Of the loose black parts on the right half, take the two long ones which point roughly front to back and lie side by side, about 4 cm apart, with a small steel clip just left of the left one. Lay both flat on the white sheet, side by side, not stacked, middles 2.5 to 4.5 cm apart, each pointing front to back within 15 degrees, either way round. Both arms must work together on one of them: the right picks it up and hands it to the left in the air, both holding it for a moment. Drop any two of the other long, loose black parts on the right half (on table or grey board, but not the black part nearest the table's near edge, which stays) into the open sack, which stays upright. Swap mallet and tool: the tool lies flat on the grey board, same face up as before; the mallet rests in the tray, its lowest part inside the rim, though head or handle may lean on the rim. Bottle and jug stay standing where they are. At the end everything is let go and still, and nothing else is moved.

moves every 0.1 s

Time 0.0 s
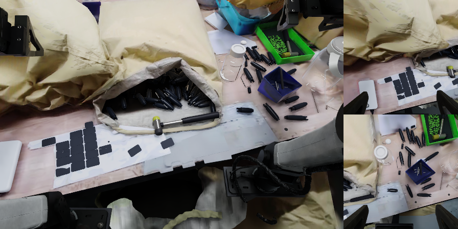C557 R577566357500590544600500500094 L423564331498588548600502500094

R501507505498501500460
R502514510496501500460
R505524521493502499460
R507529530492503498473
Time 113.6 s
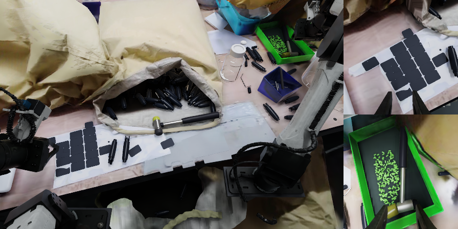C557 R628618419512581557599495487039 L423616303508587548598502480028

R511516530507503499500
R510507527508502498500
R507503522507501498500
R504503518506500498500
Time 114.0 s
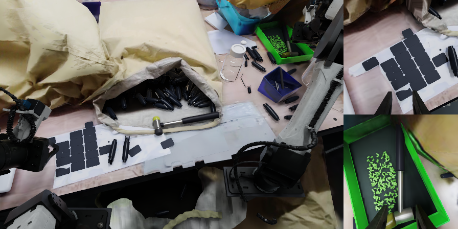C557 R630622422513581557599496484039 L423616303508587548598502480028

R503506515504499498500
R502509513503499499500
R502512511
R501514510
R501514510
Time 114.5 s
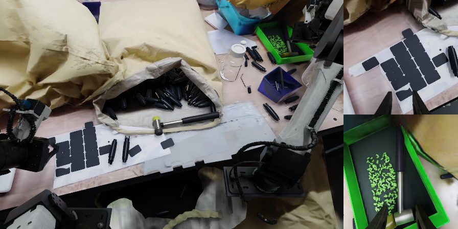C557 R630622422513581558599495483039 L423616303508587548598502480028

R501514510
R501511510
R501510511
R501511510
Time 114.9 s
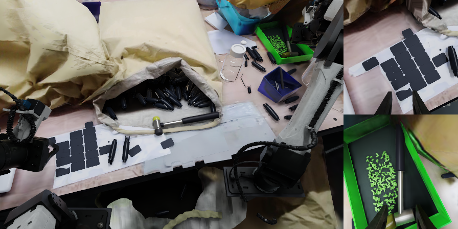C557 R629623422513581558599495483039 L423616303508587548598502480028

R501510510
R501510510
R501510511
R501510510
R501510511
R501510510
R501510510
R501510510
R504514522504499499500
R507518531505499498500
R508518535506499498500
R507514531506499498500
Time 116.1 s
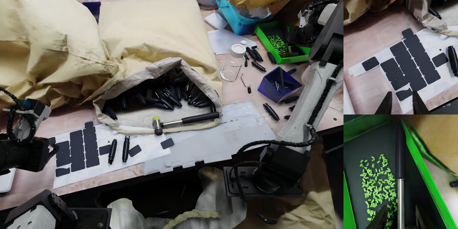C557 R630629427513581558599496484039 L423616303508587548598502480028

R507508527506499497500
R508503524506500497500
R505504518504500498500
R503506512503500499500
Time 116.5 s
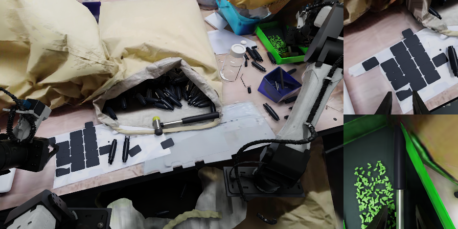C557 R631632430514580559599495484039 L423616303508587548598502480028

R501508508
R501509506501499500500
R500512505
R499514503500499500500
R499514503
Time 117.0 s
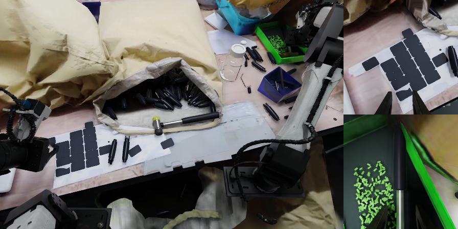C557 R631632430514580559599495484039 L423616303508587548598502480028

R499514503
R500512504
R500511505
R500510505
R500510505
R500510505
R500510505
R500510505
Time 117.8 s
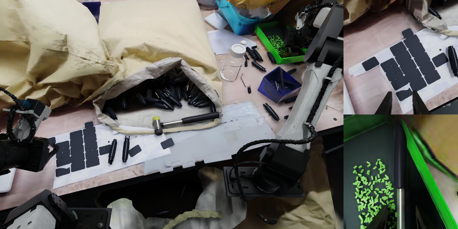C557 R631633430513580559599495484039 L423616303508587548598502480028

R500510505
R500510505
R500508503
R500504502
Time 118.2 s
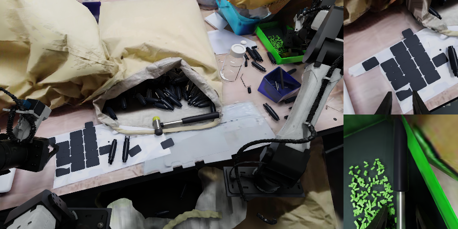C557 R631635431514580559599495484039 L423616303508587548598502480028

hold
hold
hold
hold
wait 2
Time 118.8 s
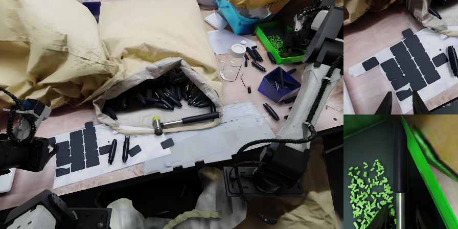C557 R631635431514579559599495484039 L423616303508587548598502480028

R500501500500500500460
R500501500499500500460
R499500500499500500483
R500500500500500500491
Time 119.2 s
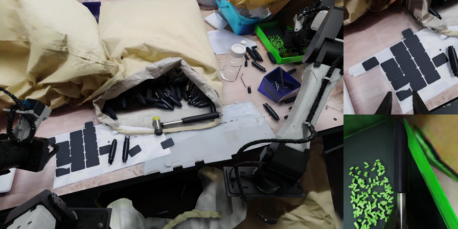C557 R631635431514579559599495484010 L423616303508587548598502480028

R500500500500500500491
R499500500500500500491
R500476501502500499491
R501451503505500498491
R500428502506500497491
R501429502506500497491
R501408502508500496491
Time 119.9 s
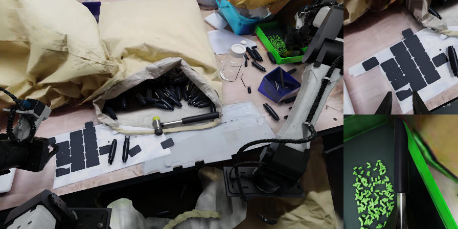C557 R631632431513581558599495484010 L423616303508587548598502480028

R501414502509500496491
R501422502509500496491
R497419498509500496491
R497429497507500496491
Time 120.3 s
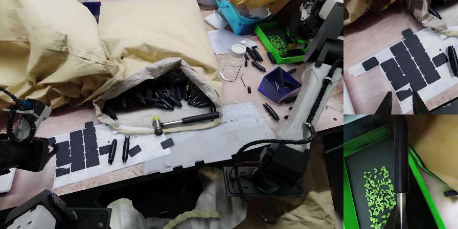C557 R631623431514580558599495484010 L423616303508587548598502480028

R494419495507500496491
R496423497508500496491
R497428498509500496491
R495447496509500496491
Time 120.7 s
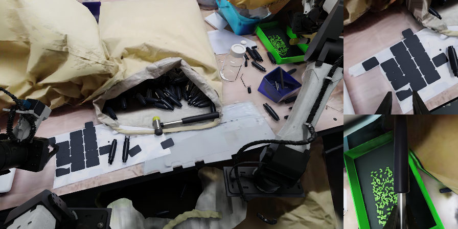C557 R630617430514580558599495484010 L423616303508587548598502480028

R492464495508500497491
R493468496508500497491
R497471503508500497491
R502468507509501496491
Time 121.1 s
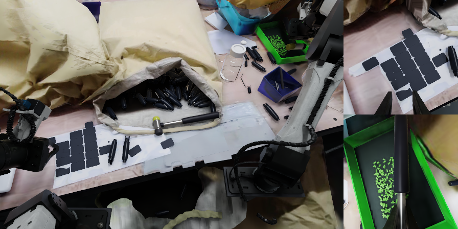C557 R627622427512582555599496485010 L423616303508587549598502480028

R505467508509501496491
R504472507508501497491
R504475506507501498491
R504478505506501498491
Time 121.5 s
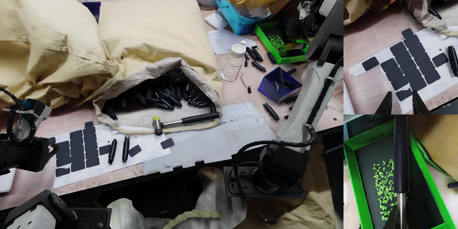C557 R627622427512582556599495485011 L423616303508587549598502480028

R503481505505501498491
R503484504504501498491
R503487504504501499491
R503489504504501499491
R503488505504501499491
R503488504504501499491
R503487505504501499491
R503487504504501499491
R503487504504501499491
R503487505504501499491
R503487504504501499491
R504487504504501499491
R503487504504501499491
R503487504504501499491
R503487504504501499491
R504487504504501499491
R503487505504501499491
R503487504503501499491
R503488504503501499491
R497464500505498499491
R491441496507495498491
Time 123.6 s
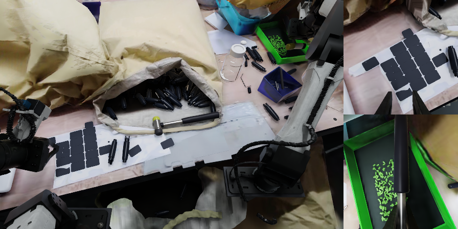C557 R627622427512582556599496485011 L423616303508587549598502480028

R480428485508493498491
R481429486509494498491
R473419480511492497491
R478433489510492498491
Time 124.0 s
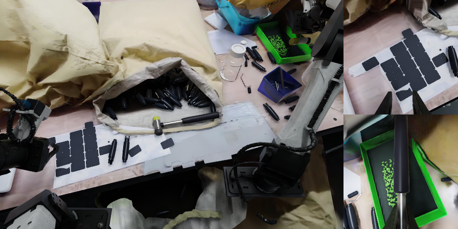C557 R623611422512580558599494487011 L423616303508587549598502480028

R473447482508491499491
R470456477506490500491
R464459469505489500491
R472454479507490499491
